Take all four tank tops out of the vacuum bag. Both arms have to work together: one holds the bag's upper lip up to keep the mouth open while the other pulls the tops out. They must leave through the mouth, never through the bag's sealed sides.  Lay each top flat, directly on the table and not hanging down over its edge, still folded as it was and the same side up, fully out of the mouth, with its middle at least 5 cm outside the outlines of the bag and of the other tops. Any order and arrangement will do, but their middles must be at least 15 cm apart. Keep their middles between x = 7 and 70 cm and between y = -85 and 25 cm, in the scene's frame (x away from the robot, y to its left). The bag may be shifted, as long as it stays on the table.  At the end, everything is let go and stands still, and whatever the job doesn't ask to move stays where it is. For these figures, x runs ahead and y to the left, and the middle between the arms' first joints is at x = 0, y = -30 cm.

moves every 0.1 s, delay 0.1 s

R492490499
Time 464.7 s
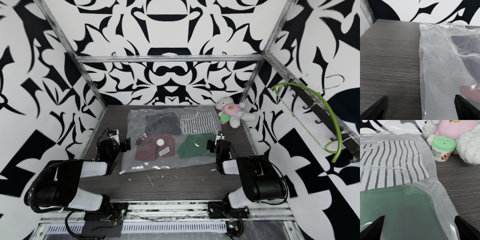C551 R561690361514547587599493488088 L405685359496545589600496506088

R484479498
R471464498
R463452499
R454463498496498499500
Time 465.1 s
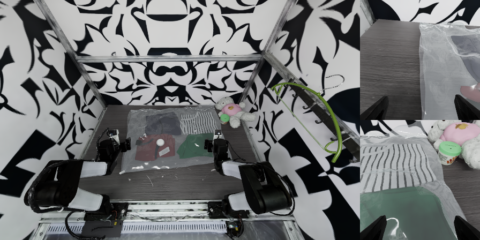C551 R553684360511546588599493491088 L405685359496545589600496506088

R451481494488494497500
R448501492482490496500
R445510491480488495500
R442515491481486494494
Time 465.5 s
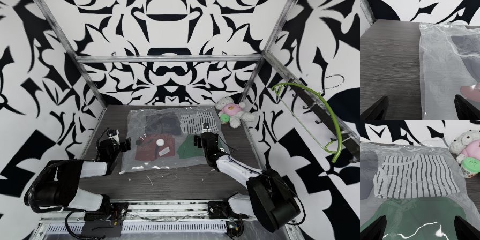C551 R534674361500551586600492504088 L405685359496545589600496506088

R440516491481485494494
R438514491481484495495
R437510493482483496500
R436509493482483497500
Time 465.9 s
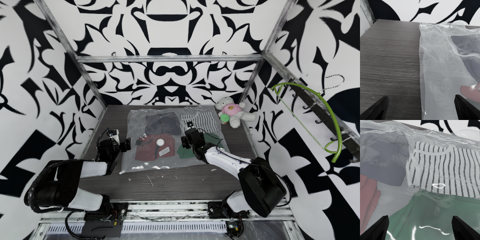C551 R513677359489565575596489524081 L405685359496545589600496506088

R435511491482482496500
R435511489481482496500
R434511488481481495500
R437511488482481495494
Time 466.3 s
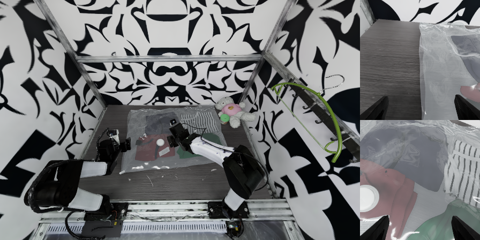C551 R491678359477576561590492543081 L405685359496545589600496506088

R439512487482481495494
R453512486484484495500
R465512486486486495500
R484510486490491495500
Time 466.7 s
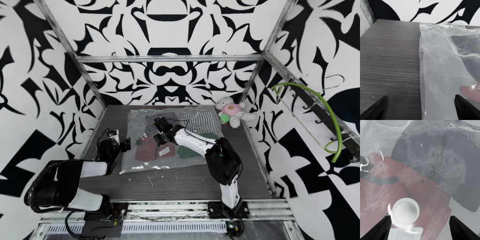C551 R471679358469584545581498559075 L405685359496545589600496506088

R494508489493494496500
R499506491496497496500
R499504494498498497500
R497502496499498498500
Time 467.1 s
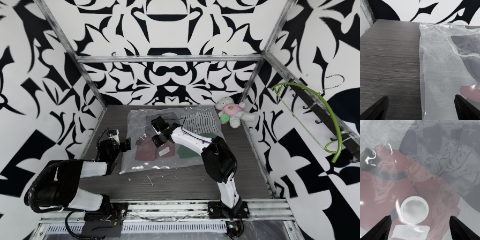C551 R470680356470587539578500562075 L405685359496545589600496506088

R497502497
R497502498
R499502499
hold
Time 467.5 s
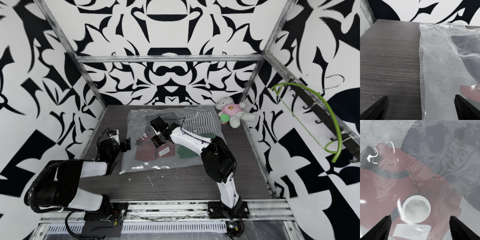C551 R469681355470588538577499563075 L405685359496545589600496506088

hold
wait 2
R497507500
R495514500
R495514500
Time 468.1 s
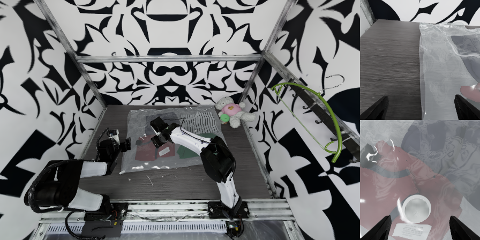C551 R469681355470588537577499564075 L405685359496545589600496506088

R496516501
R498515500
R499516500
R500516499
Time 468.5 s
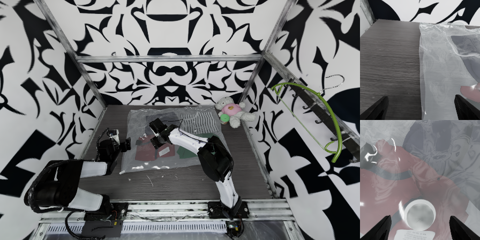C551 R467684355470588537576499564075 L405685359496545589600496506088

R500515499
R501515499
R501515499
R502516499
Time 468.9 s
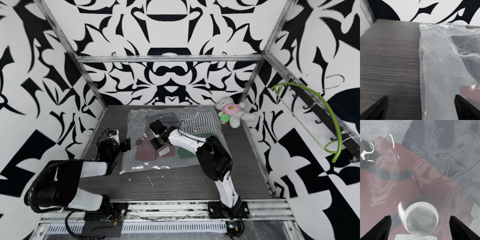C551 R467687355470588537576499565075 L405685359496545589600496506088

R502513499
R502510499
R502507499499501500460
R502506499499501500460
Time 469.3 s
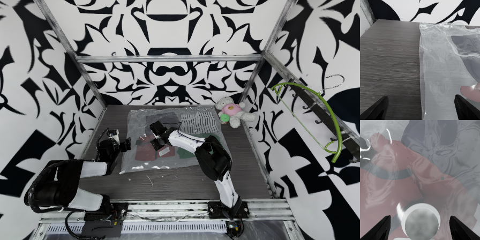C551 R467689355470588537576499565066 L405685359496545589600496506088

R502506499499501500460
R502506498499501500460
R502506498499501500460
R502506499499501500460
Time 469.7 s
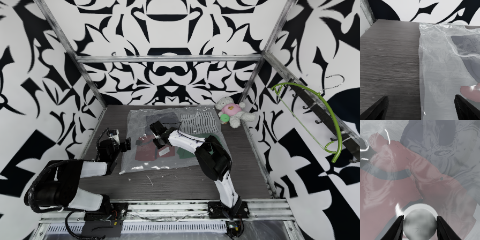C551 R467689355470588538577499564041 L405685359496545589600496506088

R502506498
R503506498
R503506498
R503506498
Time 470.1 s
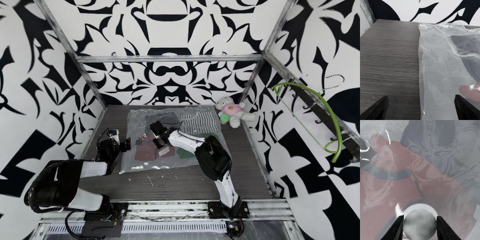C551 R467689356469587538577499564041 L405685359496545589600496506088

R503506498
R503506497
R503506497
R503506497
R503506497 L500489507
R503506497 L500479514
R500501507 L500472526496500500500
R498496517499502499490 L499468535493501500500
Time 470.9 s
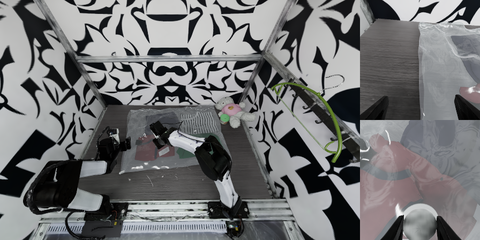C551 R467689356469587538577499564041 L405683362496546589600496506088

R495496531 L499483535484501500491
R493497540499503500490 L499501530475502500491
R498497546499504500490 L500520525468503501489
R503498546499503499490 L500530521465503501493
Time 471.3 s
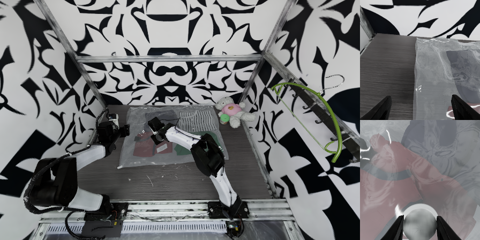C551 R463689364470587538578499563041 L405671378497551586600496506079

R506498539 L499530518465503501491
R508499534499502498490 L499526517465503500494
R508499520 L498523516466504500491
R507499510 L498521512468503500494
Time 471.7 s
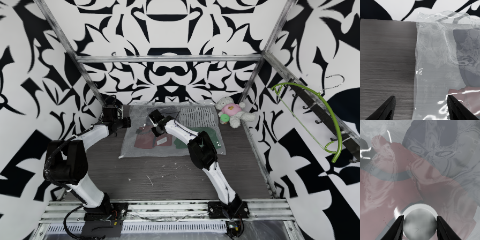C551 R462689376471587539580500560041 L405674391498573569600498505067

R507499503 L498520501473503500500
R507499503 L499520495475502500494
R507499503 L499518493478502500494
R506499502 L498514497481502500500
